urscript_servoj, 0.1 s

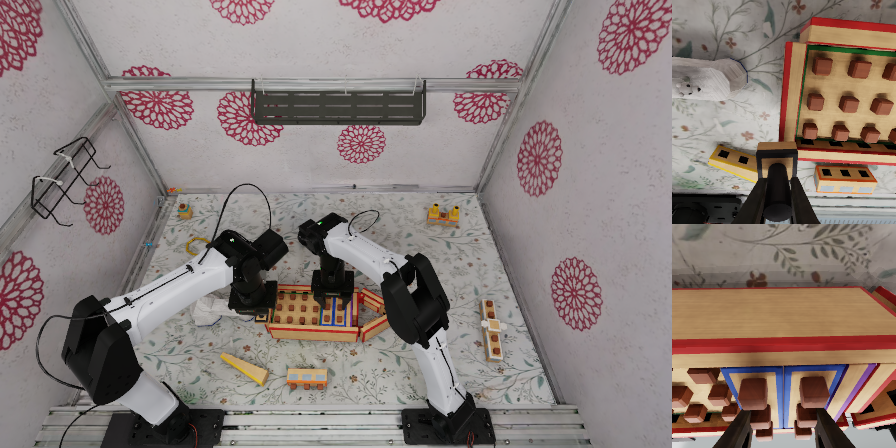R joints 40 123 105 -84 -9 42, 262 -49 87, -25 -1 -97, -5 -100 2, 45. L joints -38 93 76 -73 0 -39, 224 126 130, 1 0 -100, 2 -100 0, 17. Camera -130 -65 890, 63 1 -77, 0 -100 -1
servoj([0.6949, 2.1512, 1.8287, -1.4636, -0.1618, 0.7350]) # right
rq_move(131) # right
servoj([-0.6594, 1.6298, 1.3346, -1.2772, 0.0053, -0.6870]) # left
rq_move(207) # left

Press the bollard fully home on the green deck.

servoj([0.7033, 2.1557, 1.7922, -1.4198, -0.1577, 0.7596]) # right
rq_move(254) # right
servoj([-0.6614, 1.6349, 1.3349, -1.2789, 0.0048, -0.6936]) # left
rq_move(255) # left
